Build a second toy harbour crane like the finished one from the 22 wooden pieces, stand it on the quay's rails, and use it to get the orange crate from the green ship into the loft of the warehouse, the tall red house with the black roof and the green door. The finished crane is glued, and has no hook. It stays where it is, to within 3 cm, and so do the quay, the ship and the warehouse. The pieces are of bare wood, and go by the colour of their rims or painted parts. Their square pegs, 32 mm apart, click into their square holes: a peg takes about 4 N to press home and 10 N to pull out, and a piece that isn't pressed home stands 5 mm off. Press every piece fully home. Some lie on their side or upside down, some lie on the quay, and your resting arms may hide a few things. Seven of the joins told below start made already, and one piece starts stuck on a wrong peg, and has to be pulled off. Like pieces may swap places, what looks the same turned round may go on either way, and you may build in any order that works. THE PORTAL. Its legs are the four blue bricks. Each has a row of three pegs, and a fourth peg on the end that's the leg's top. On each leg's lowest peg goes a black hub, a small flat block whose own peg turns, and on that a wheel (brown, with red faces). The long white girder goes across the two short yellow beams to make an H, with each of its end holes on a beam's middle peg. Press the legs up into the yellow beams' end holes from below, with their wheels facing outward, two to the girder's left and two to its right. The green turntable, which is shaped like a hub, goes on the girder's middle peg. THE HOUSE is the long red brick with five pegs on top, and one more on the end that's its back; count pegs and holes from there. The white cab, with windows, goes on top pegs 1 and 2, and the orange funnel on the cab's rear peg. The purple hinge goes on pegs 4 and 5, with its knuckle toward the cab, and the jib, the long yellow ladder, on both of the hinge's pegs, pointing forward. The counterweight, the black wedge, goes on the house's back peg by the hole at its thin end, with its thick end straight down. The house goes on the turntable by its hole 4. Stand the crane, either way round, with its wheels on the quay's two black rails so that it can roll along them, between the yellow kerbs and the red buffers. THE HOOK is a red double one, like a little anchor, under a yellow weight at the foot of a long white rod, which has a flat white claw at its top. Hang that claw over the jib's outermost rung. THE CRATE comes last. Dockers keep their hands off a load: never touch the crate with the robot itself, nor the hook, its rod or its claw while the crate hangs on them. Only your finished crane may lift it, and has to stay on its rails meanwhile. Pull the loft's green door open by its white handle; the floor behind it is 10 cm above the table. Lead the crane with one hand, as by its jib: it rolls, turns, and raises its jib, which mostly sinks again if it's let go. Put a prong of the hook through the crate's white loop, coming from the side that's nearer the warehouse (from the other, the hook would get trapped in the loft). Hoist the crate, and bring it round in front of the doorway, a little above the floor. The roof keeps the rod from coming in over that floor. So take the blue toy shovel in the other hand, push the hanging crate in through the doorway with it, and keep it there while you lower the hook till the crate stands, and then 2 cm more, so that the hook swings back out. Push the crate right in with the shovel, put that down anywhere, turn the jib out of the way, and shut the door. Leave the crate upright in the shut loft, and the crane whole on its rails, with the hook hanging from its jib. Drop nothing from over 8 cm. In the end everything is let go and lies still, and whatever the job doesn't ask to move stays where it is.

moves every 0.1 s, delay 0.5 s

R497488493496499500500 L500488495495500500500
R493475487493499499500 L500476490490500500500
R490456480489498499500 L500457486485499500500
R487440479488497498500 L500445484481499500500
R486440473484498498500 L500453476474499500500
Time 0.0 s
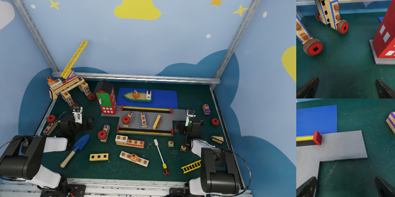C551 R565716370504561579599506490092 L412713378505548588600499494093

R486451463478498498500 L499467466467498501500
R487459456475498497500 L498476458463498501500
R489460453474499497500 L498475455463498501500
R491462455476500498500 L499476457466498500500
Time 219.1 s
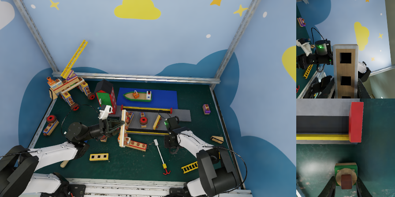C551 R543727340501597523600499498030 L481658338595477519481404477031

R488455499508501506490
R479439496513502512490
R471435491516503517490
R467439488515504519490
R466445486513504521490
R466447486512504523490
R467447487511504525490
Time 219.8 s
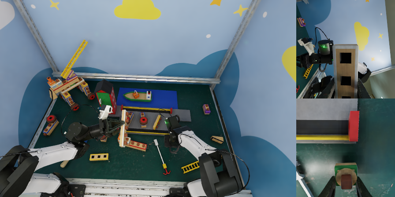C551 R543723340501597525600500497030 L481658338595477519481404477031

R466447488510503526490
R465448489509502527490
R463446490509500528490
R462442492510499530490
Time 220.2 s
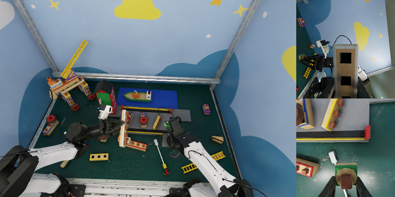C551 R532704338484587546598519499030 L481658338595477519481404477031

R461439492510499531490
R460437492509498532490
R459436492508497533490
R459435492507496533490
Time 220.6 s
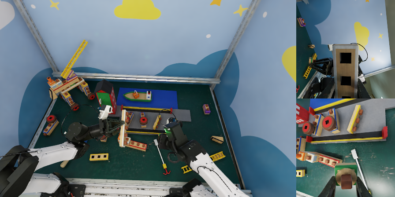C551 R524693334469578554593536500030 L481658338595477519481404477031

R459434492507495534490
R457434491506493534490
R457434491505492534490
R464446493504494527490
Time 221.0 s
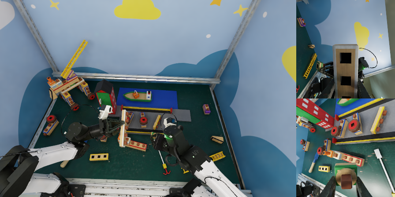C551 R513681330449563559580560506030 L481658338595477519481404477031

R473459496504496520490
R481468498503497514490
R485472499504498511490
R486475499504498510490
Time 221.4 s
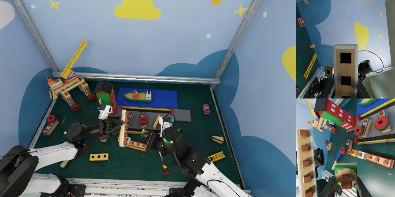C551 R501670328432545558562578512030 L481658338595477519481404477031

R486475498504498509490
R490476499504499508490
R493477499504499507490
R496477500504500507490
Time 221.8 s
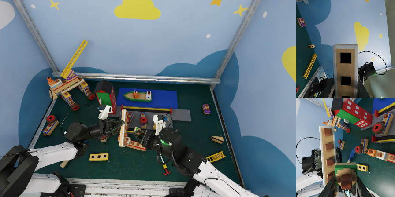C551 R494664327424535555550585515030 L481658338595477519481404477031

R496476500504500507490
R496477500504500507490
R496477499504500507490
R497478499504500507490
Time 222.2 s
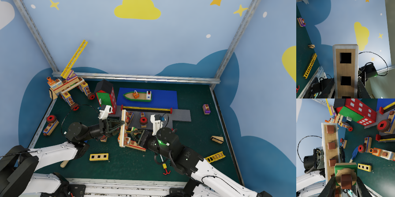C551 R491664326422533554548586516030 L481658338595477519481404477031

R497478499503500506490
R497479500503500506490
R497479500503500506490
R497479500504500506490
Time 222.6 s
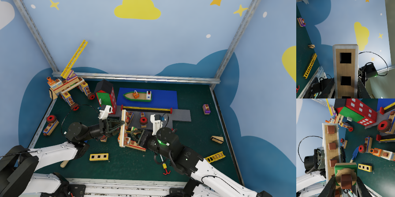C551 R490663326422533554547587516030 L481658338595477519481404477031

R497479500504500506490
R497479500504500506490
R497479499504500506490
R497479499504500506490
R498480500503500506490
R499481500503500505490
R499482500503500505490
R499482499503500505490
R499482500503500505490
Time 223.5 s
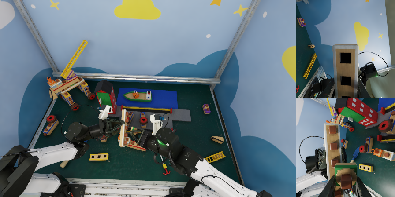C551 R490663326422532554547587516030 L481658338595477519481404477031

R499482500503500505490
R499482500503500505490
R499482500503500505490
R499482500503500505490
R499483500502500504490
R499485499502500504490
R500487499502500503490
R500491499
R500493499
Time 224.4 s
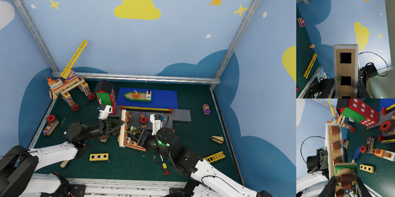C551 R490662326422531554546587517030 L481658338595477519481404477031

R500493499
R500493499
R500493499
R500493499
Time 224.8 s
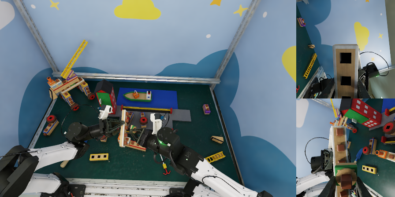C551 R490660327421528555544588518030 L481658338595477519481404477031

R500493499
R500493499
R500495500
R500498500
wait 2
R497501500499499500490
R494501500498498499490
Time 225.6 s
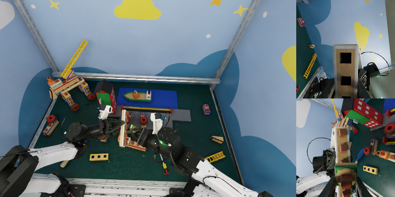C551 R490658326421527555543588518030 L481658338595477519481404477031

R491502500498497499490
R491503500498497499490
R491506499498497499490
R491505499498498499490
R492503498
R494502499
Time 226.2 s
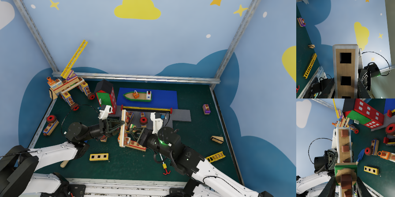C551 R489657327421526555542589519030 L481658338595477519481404477031

R496502500
R497502500
R497502500
R497503500
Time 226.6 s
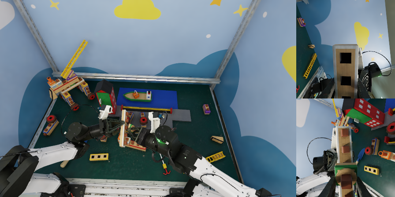C551 R487658327420528554543588518030 L481658338595477519481404477031

R498503500
R498503501
R498503501
R498503500
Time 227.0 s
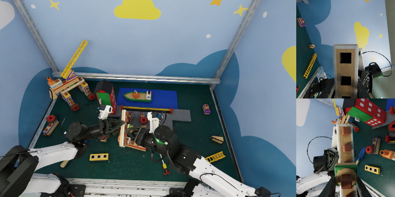C551 R486658327420528553543589518030 L481658338595477519481404477031

R498503500
R498503501
R498503501
R498503501
R498503500
R498503500
R498503500
R498502500
R494503500
R490504500
R489504500
R491503501
R494502502
R494502500 L501500498
R496502499 L501500497
R497502498 L501500497
R498504500 L501500496
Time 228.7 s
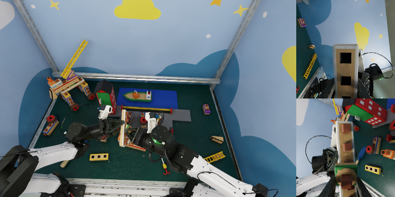C551 R484659327420528553543588518030 L481658338595477520481404477031

R499506502 L501499495501502500490
R500507504499499499490 L502498494502503500490
R500509504 L502497494502503500490
R501511505499500498490 L502496493503503500490
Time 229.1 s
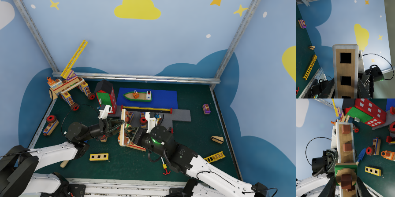C551 R484659328421528554543588517030 L481658338595477521481404477031

R502513506499500497490 L502496492503504499490
R502514505498500497490 L501495492503504499490
R502514505498500497490 L501494492503504499490
R502514503499500496490 L501494492503503499490
R501514503499501496490 L501494492503503499490
R499514503499501496490 L501495493503503499490
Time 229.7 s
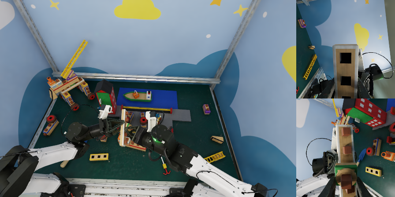C551 R484659328421528554543589517030 L481658338595477520481404477031

R496514503499500497490 L501495493503503499490
R495512501 L501497495502502500490
R495510500499499498490 L501498496
R497507498 L501500496501502500490
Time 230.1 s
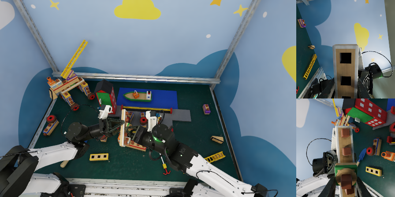C551 R485659329420528553542589517030 L481658338595477520481404477031

R497505496500497499490 L501500497
R498505496 L501500497
R498505497 L501500497
R498505497 L501500497
R498505497 L501500497
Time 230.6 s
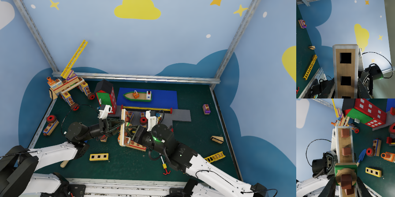C551 R485659329421527554542589517030 L481658339595477521482404478031

R498505497 L501500497
R498505497 L501500497
R498505497 L501500497
R498505497 L501501498
R498505498 L501501498
R498506498 L502501498
R498505498 L502501498
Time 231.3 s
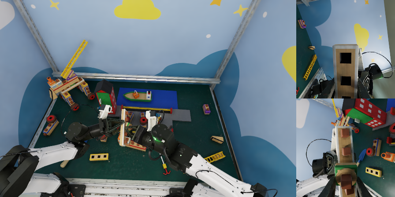C551 R484659329420527554542589517030 L481658338595476521481405477031

R498505498 L502501498
R498505498 L502501498
R499507500499500499490 L502500497
R499509501499500498490 L502498496
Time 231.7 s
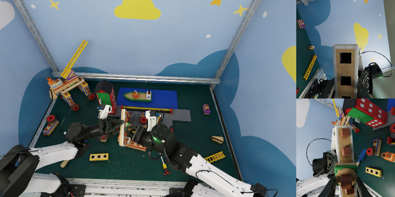C551 R484659329420527554542589518030 L481658338595476520481405476031

R501511502499501498490 L502497494501502500490
R503512504498501497490 L502496493
R504513505498502497490 L502496493502503500490
R504514505498502497490 L502495492502503500490
R505514505498502496490 L502495492502503500490
R505515506498502496490 L502495492502503500490
R506515506498502496490 L502495492502503500490
R506515506498503496490 L502495492502503500490
R503515506498503496490 L502495492502503500490
R500515506498503496490 L502495493502503500490
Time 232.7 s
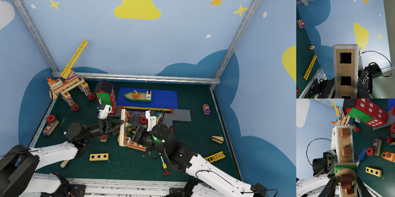C551 R484659329420527553542589518030 L481658338595476520481405476031

R498515504499503497490 L502497495
R495513504499503497490 L502497496501502500490
R496514505499503497490 L502497496
R497511504499502498490 L502499497
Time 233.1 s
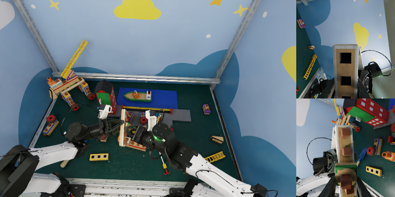C551 R484658329419527552542589518030 L480658338595476520481405476031

R497507502 L502500499500501500490
R498506501499501499490 L502501499
R499506500499500499490 L502501500499500500490
R498506500 L502501500
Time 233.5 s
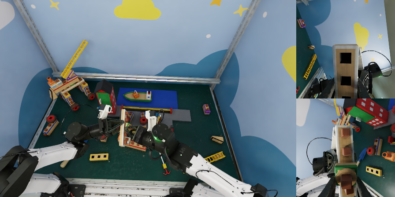C551 R484658329419527552542589518030 L480658338595476520481405477031

R498506500 L502501500
R498506500 L502501500
R498506500 L502502500
R498506500 L502502500
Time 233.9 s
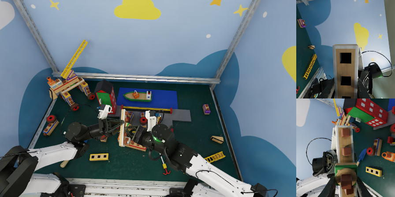C551 R484658329420527553542589518030 L480658338595477520481405477031

R498506500 L502501500
R498506500 L502501500
R498506500 L502502500
R498506500 L502501500
R498506500 L502501500
R498506500 L502501500
R498506500 L502502500
R498506500 L502502500
R500508501 L502500499500501500490
R502509502498501498490 L502499497
R503511504498502497490 L502498496501502499490
R505512505498502497490 L502497495
R506514506498502497490 L502497495502502499490
R506514506498503496490 L502496494502502499490
R507515507498503496490 L502496494502502499490
R507515508498504496490 L502496495503502499490
R507516508498504496490 L502496495502502499490
R507516507498504496490 L502496495502502499490
R504516507498504496490 L502496495502502499490
